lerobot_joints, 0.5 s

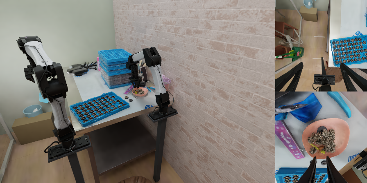R joints 5 116 91 -72 2 67, 355 -286 72, -11 -5 -99, -88 -46 12, 27. L joints 14 77 99 -84 6 10, 275 355 313, 47 0 -88, 2 -100 1, 95. Camera -662 256 652, 77 -42 -48, -48 -88 0
{"right_j1.pos": 5.1, "right_j2.pos": 116.0, "right_j3.pos": 91.4, "right_j4.pos": -72.0, "right_j5.pos": 2.5, "right_j6.pos": 67.0, "right_grip.pos": 29, "left_j1.pos": 13.7, "left_j2.pos": 77.2, "left_j3.pos": 98.7, "left_j4.pos": -84.3, "left_j5.pos": 6.5, "left_j6.pos": 10.1, "left_grip.pos": 100}

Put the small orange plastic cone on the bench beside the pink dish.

{"right_j1.pos": 4.9, "right_j2.pos": 117.1, "right_j3.pos": 84.9, "right_j4.pos": -64.5, "right_j5.pos": 2.6, "right_j6.pos": 66.6, "right_grip.pos": 27, "left_j1.pos": 13.7, "left_j2.pos": 77.2, "left_j3.pos": 98.7, "left_j4.pos": -84.3, "left_j5.pos": 6.5, "left_j6.pos": 10.1, "left_grip.pos": 100}
